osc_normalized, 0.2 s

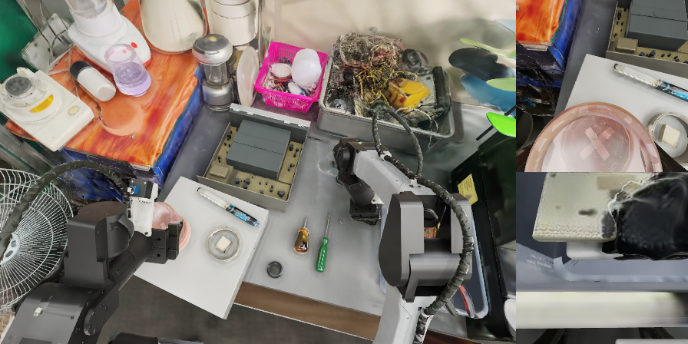R 380 -284 23, -12 -55 -83, -99 14 5, 61. L 247 221 183, 70 -2 -72, -4 -100 0, 80. Camera 84 9 699, 50 4 -86, 9 -100 1

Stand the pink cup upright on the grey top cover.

[-0.009, -0.018, -0.027, 0.000, 0.000, 0.000, -0.34, 0.000, 0.000, 0.000, 0.000, 0.000, 0.000, 0.16]
